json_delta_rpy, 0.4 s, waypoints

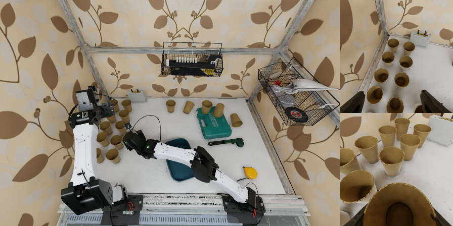R 327 296 116, 70 50 -51, 59 -81 1, 69. L 363 409 317, 74 21 -64, 28 -96 0, 83. Camera -118 63 883, 63 1 -78, 1 -100 0

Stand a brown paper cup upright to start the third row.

{"right": {"position": {"x": 3.3, "y": 3.1, "z": -0.5}, "rotation": {"roll": 3.3, "pitch": -0.6, "yaw": 0.0}, "grip": 0.62}, "left": {"position": {"x": 4.5, "y": -6.1, "z": -6.6}, "rotation": {"roll": -0.6, "pitch": 0.8, "yaw": -1.9}, "grip": 0.89}}
